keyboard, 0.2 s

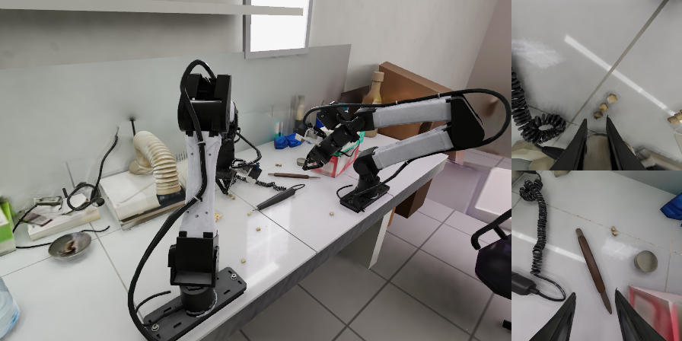R 192 452 888, -52 78 33, 47 -6 88, 49. L -85 494 787, 1 100 1, -27 1 -96, 24. Camera 519, 1 48 88, 100 -2 0

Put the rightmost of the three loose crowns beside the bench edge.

R> x1 L> f6 s1 k1
